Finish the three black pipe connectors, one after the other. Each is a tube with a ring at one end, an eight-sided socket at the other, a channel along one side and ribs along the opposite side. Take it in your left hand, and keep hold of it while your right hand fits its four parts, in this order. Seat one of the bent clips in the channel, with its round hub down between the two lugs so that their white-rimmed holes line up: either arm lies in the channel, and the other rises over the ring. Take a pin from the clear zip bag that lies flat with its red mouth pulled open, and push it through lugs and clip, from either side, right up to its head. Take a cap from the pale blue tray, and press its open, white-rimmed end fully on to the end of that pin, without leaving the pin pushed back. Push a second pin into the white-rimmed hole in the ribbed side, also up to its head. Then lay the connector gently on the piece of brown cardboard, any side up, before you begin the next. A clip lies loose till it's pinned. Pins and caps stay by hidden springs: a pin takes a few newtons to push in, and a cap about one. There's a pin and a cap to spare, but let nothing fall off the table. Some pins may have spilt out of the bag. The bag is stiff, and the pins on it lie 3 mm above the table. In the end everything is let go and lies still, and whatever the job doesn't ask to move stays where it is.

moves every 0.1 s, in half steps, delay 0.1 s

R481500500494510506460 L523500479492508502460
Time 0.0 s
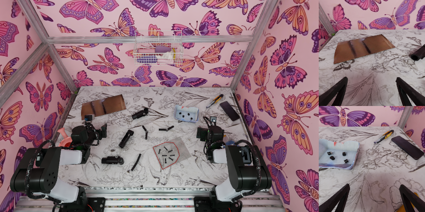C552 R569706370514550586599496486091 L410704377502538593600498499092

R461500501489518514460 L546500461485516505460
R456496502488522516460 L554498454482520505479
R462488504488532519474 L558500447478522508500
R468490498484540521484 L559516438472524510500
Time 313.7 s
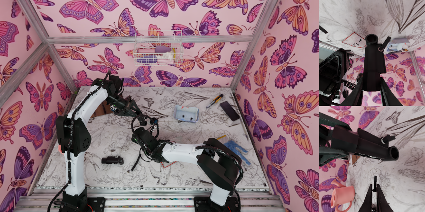C552 R468689355455551574570571494007 L476672372573566481527498596030

R497480508507502504495
R497480508507502504495
R497480508507502504495
R497480508507502504495
R498482506505502503495
R500486504
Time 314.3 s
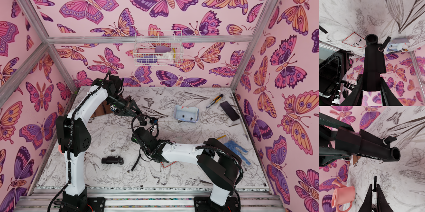C552 R468688356455549574570571495007 L476672372573566481527498596030

R501490503
R502494501
R502494501
R502494501
R502494501
R502494501
R502494501
R500494500
R505494508
R507492514
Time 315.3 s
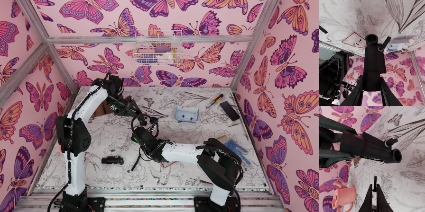C552 R468687356455548575570572496007 L476672372573566481527498596030

R510490521
R507490519
R502494511501498503495
R500496507
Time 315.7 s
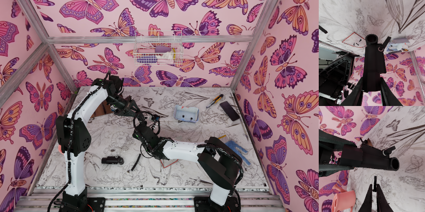C552 R470686360457547577570572495007 L476672372573566481526498596030

R500498507
R502498508
R498498506
R496498500498494503495
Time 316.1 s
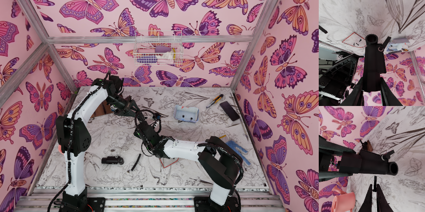C552 R472686362458547577569572494007 L476672372573566481527498596030

R491498496498494503495
R492500495499494502495
R493500496
R493500496
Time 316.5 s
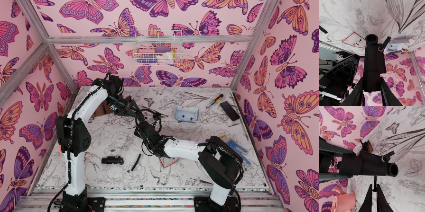C552 R472685362457547577569572495007 L476672372573566481527498596030

R493500496
R493502496
R493502496
R495500497
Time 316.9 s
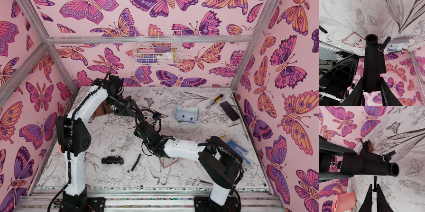C552 R471685362456547577569572496007 L476672372573566481527498596030

R498502496
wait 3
R498502496
R498502496 L498500496
L498500492496500502490
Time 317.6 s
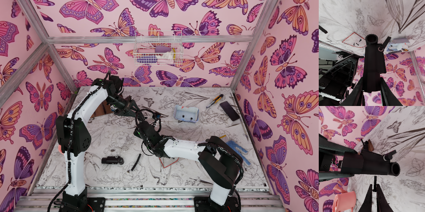C552 R471685362456547576569572496007 L476672372573566481527498596030

L498498489494500501490
L496494488494500501490
L497494491
L498494492
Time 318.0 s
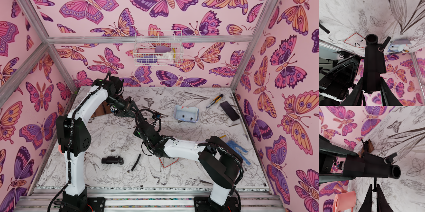C552 R471685362455547576569572496007 L476673371572566480526501596030

L498494492
L498494492
L500494493
L500494493
L500494493
L500494493
L500494493
L498494492
L500494493
L500494493
L500494493
L502486501503502499490
L504478512511502498490
L504480512509502497490
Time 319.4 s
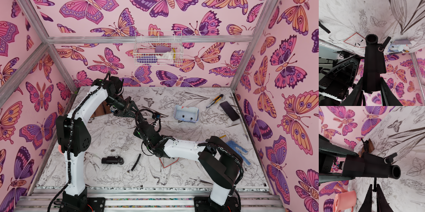C552 R470685362455547576569572496007 L475672371572566480526501596030

L504488512509500497490
R501506498 L505498508506500499490
R501506498 L504504505503500499490
R501506498 L502508504
R501506498 L502508504
R501506498 L502506504
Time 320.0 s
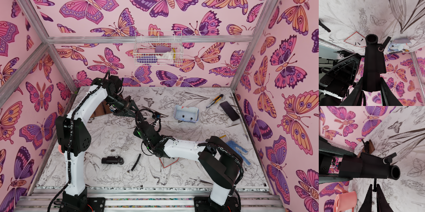C552 R470685362455546577568573496007 L475671371572566480527501596030

R501504498 L503502507
L503500507
L503500507
L503500509
L503500509506500499490
L503498509506500499490
L503498509506500499490
L503498509506500499490
L503498509507500500490
L503498509507500500490
L503498509507500500490
L500500504503500499490
L499500497499500502490
hold
L498500492496500502490
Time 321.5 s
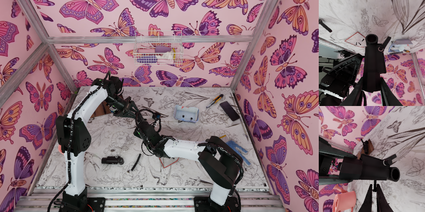C552 R471685362455547576569572496007 L475672371572566479527502596030

L494500487493500503490
L496500488493500503490
L496500488493500503490
L496500488493500503490
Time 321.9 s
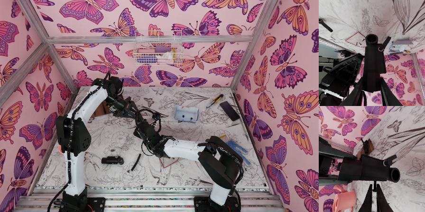C552 R471686362455547576569572496007 L475672370572566478527503596030

L497500491
L499500494497500501490
L499500494
L499500494
L499500494
L499500494
L499500494
L500500493
L500500493
L499500494
L499500494
L499500494
L499500494
L499500494
L499500494
L496500488493500503490
L495500482491500503490
L493500477488500504490
L493500474485500505490
L493500474485500505490
R502500504 L493500474485500505490
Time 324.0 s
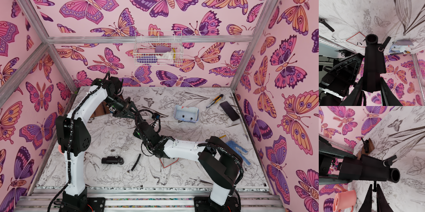C552 R470686361454547576569572496007 L474672370572566477526504596030

R504500505 L493500474485500505490
R504500505 L493500474485502505490
R504500505 L496500481491500503490
R504500505 L499498487493500503490
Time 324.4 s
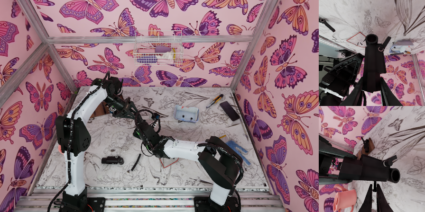C552 R470686361454547575569572497007 L474672370571566477526505596030

R506500506 L500498493496500502490
R504500505 L500498496
R506500506 L502500494
R504500505 L502498494
R504500505 L502498494
R506500506 L502498494
R504500505 L502498494
R504500505 L502498494
R506500506 L500498496
R506500506 L502500494
R507502504 L502500494
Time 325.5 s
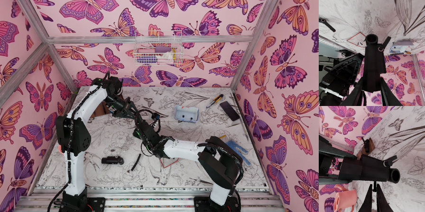C552 R470685361454547575568573497007 L474672370571567477527505596030

R507502504 L502502494
R507502504 L502502494
R507502504 L502502494
R507502504 L502502494
R511498509500504500495 L498502477489500502490
R515496514500508500495 L495502463480500506490
R519494519503510499495 L494502451471500508490
R523492524504512500495 L490502439465500511490
R523492524506512499495 L490500441466500509490
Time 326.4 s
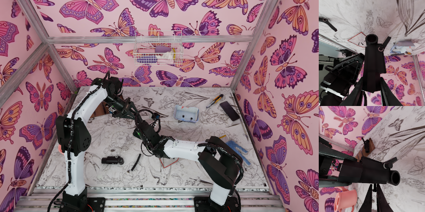C552 R470685361454547575568573497007 L474672369571567476527507596030

R524492522503512499495 L488500438465500511490
R524492522503512499495 L488500438465500511490
R522492521504512498495 L488500438465500511490
R519494519503510499495 L492500450471500508490
R516496515503508499495 L493500460477500507490
R513496513501506498495 L494500468482500505490
R513496513501506498495 L494500468483500504490
R511498512 L496500473486500503490
R511498509501504498495 L496500481489500502490
R507498507 L499500487494500501490
R506500506501502498495 L500500493497500501490
R505500503 L501500498501500498490
R505500503
R505500503
R504500505
R504500505
R504498505
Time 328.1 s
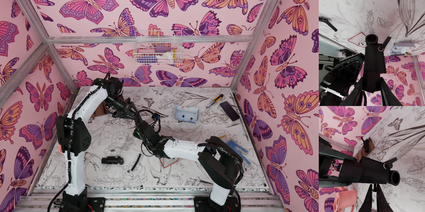C552 R470686361454547575569573496007 L474673369571566476526507596030

R504496505 L498496499
R503494507 L498494499
R501494506 L498492499
R501494506 L498492499
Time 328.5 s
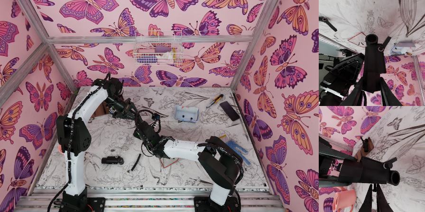C552 R470686361454548575569572496007 L474673369571566475526508596030

R501494506 L497492501
R503494507 L498492499
R501494506 L498492499
R501494506 L497492501
R493498496499496502515 L499492513510500499490
R484500488497492501515 L500490526517500496490
R486500489497492501512 L501490524517500496490
R486500489497492501500 L501490524517500496490
R485502490497492501500 L504488538525500495490
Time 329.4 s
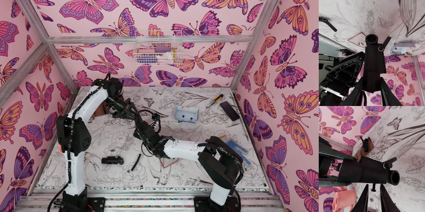C552 R470686360454548575569572496020 L474673369571566475526508596030

R482504491499492502500 L508488550531500492490
R481504493499492502500 L510486559536500492490
R478504490499492502500 L510486559537500490490
R480502494499494502500 L510486551533500493490
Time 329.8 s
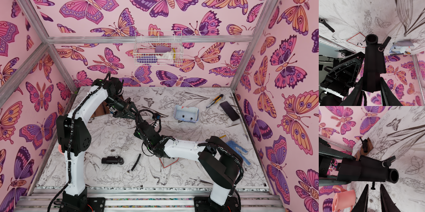C552 R471687361455548575569572495020 L475673370571566477526506596030

R484500499 L508488543528500494490
R487498501501498503500 L508488536523500493490
R488496504502498501500 L506488532522500495490
R484498499 L506488532520500494490
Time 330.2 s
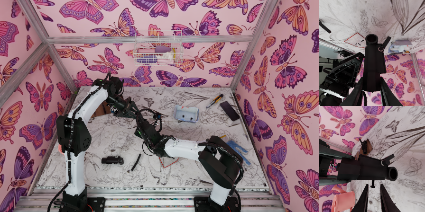C552 R472687362456548576569572494020 L475673371572566479526502596030

R481498497 L505490529519500496490
R477498495501494503500 L503490525517500496490
R475498494501494503500 L503490525517500496490
R474498493501492503500 L502490527518500495490
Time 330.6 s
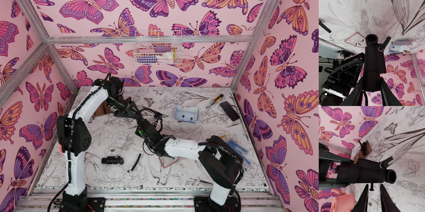C552 R473686363458548577569572493020 L476673371572566478526503596030

R474498493501492503500 L502490530519500496490
R474498493501492503500 L502490530519500496490
R472498492501492503500 L502490530519500496490
R472498492501492503500 L502490530519500496490
R474498493501492503500 L502490530519500496490
R474498493501492503500 L502490530519500496490
R474498493501492503500 L502490527518500495490
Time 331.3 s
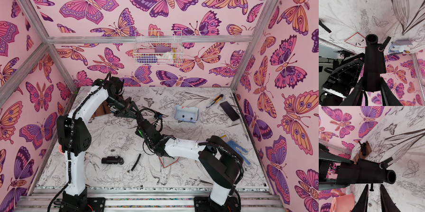C552 R473686363458548577570572493020 L476673371572566479526502596030

R473498490501492503500 L500490522514500497490
R472498492500492504500 L500490514511500498490
R475498494500492504500 L501490510508500498490
R475496494500492504500 L499492509508500498490
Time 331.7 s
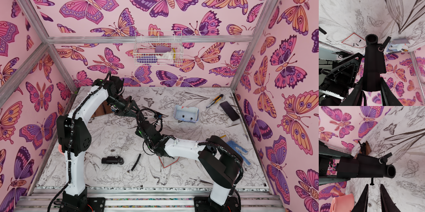C552 R473687363458548577570571493020 L476673373573566481526498596030

R475496494500492504500 L499492509507500500490
R475496494500492504500 L498492506506500499490
R475496494500492504500 L498492506
R475496494500492504500 L498492506
R477494495500492504500 L498492506
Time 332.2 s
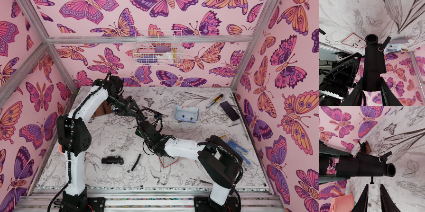C552 R473687363458548577570571493020 L476673373573566482526497596030

R480492494501494503500 L498492506
R485494493 L498492506
R490496494 L498492506
R492500495 L498492506
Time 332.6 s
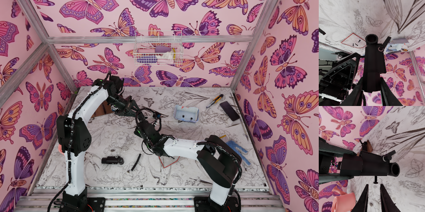C552 R471686363457548576569572494020 L476673373573566482526497596030

R493500496 L498492506
R493500496 L500492504
R493500496 L500494504
R493500496 L499496502
R493500496 L499496502
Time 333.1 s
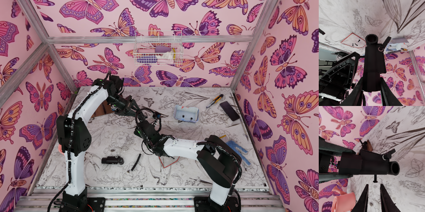C552 R471686363457548576569572494020 L476672374573566482526496596030

R493498496 L499496502
R495498497 L499496502
L499496502
L499496502
L499496502
L499496502
L499496502
L499496502
R500502500500500500480 L497496493497500501490
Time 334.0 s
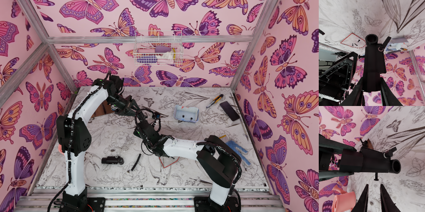C552 R470686363456548576569572495020 L476672374573566483527496596030

R500506500500500500480 L495498485493500503490
R500506500500500500494 L493498481491500503490
R500506500 L492498476488500504490
R502506501 L493500477488500504490
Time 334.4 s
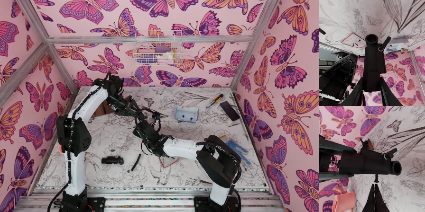C552 R470686363455547576569573495000 L476672373573566482527497596030

R503504502 L492502478488500504490
R507500507501504498500 L492504469481500507490
R513498513503506499500 L490504456474500507490
R519492519504510500500 L489504443466500509490
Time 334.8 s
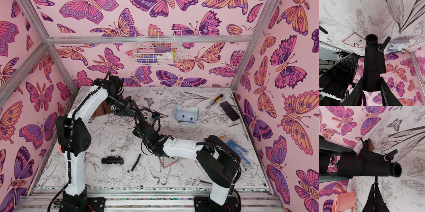C552 R470686362455547575569573495000 L476672372572566481527498596030

R523488527507514500500 L487506432459500512490
R523488524507514500500 L487504435461500513490
R523490524507514500500 L488504440465500511490
R525492523506512499500 L490502446467500510490
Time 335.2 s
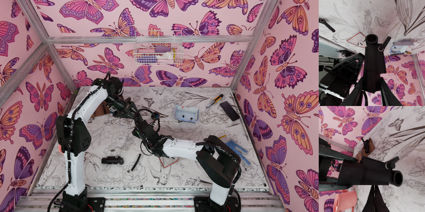C552 R469686362454547575568573496000 L475672369571567477527505596030

R525492523506514499500 L489502443465500511490
R524492525506514499500 L487502439463500510490
R527492524506514499500 L486502436462500511490
R528494527506514499500 L488502438462500511490
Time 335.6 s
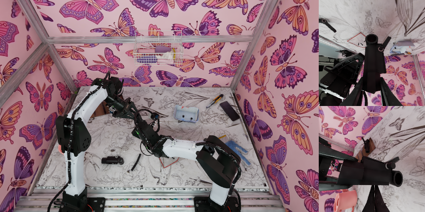C552 R469686362454547575568573497000 L474672369570567477527505596030

R528494527506514499500 L490504439463500510490
R525496523504512498500 L491502454471500508490
R523500520503510499500 L496502466478500505490
R521502516501508498500 L497500475483500504490
R521502516501508498500 L497502475483500504490
R520504513499508497500 L499502480487500501490
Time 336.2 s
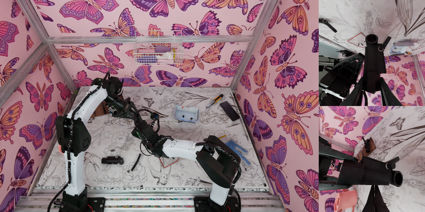C552 R468686362453546575568573497000 L474672369570567477527505596030

R517506511499506497500 L501502487490498501490
R516508508499506497500 L503502492493498500490
R515510507498504496500 L503502499497498498490
R513512506 L504502505499498497490
R512512503 L505500508502498497490
R512512503 L505502503
R512512503 L506502499
